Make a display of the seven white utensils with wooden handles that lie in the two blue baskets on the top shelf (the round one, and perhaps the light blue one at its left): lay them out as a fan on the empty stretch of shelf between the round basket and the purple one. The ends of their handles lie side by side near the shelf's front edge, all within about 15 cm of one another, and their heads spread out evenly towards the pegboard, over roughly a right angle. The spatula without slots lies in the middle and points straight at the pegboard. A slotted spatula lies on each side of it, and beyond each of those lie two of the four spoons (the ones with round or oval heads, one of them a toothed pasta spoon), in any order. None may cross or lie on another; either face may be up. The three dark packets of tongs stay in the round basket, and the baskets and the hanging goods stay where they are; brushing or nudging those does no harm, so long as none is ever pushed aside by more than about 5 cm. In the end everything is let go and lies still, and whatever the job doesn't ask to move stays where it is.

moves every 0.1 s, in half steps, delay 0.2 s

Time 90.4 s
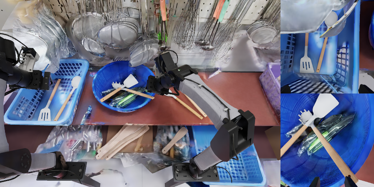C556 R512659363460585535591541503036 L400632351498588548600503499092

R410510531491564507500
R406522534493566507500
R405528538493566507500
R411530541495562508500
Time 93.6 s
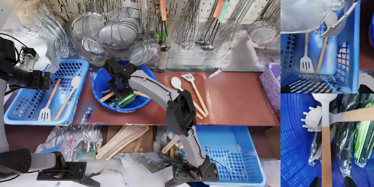C556 R470674370473591531563541435036 L400632351498588548600503499092

R499492514510502497500
R501496512508502495500
R501496512508502497500
R501496512508502495500
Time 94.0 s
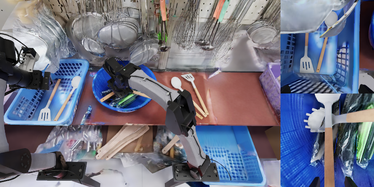C556 R470673370473591532563542435036 L400632351498588548600503499092

R501496512508502495500
R501496512508504497500
R503496510508504495500
R501496512508502495500
R503496510508502495500
R501496510508502495500
R501496510508502497500
R497508516510502497500
R494520521510504495500
R488534527510504495500
R485550533510504495500
R484548531510504497500
R486536531510504497500
R492522525510504499500
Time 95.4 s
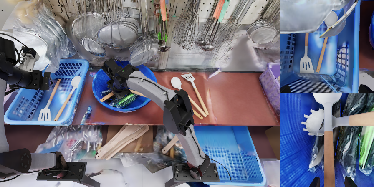C556 R469678372474591533563542435036 L400632351498588548600503499092

R496516522510504497500
R498508520510504499465
R499508518510504497465
R501508516510504497485
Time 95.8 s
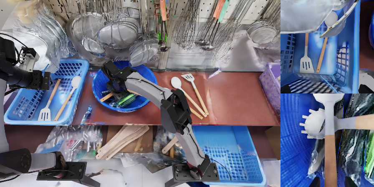C556 R467681374473590533563543435026 L400632351498588548600503499092

R503510514508502495485
R503510514508502495485
R505496512506502496490
R507482507506502496490
R518458499515496493490
R527436488525488488490
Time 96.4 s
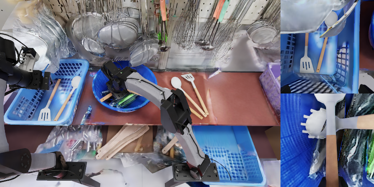C556 R467681374473590534563543435017 L400632351498588548600503499092

R540412469531480485490
R548384448535472483490
R547374432533468485490
R548372424531466485490
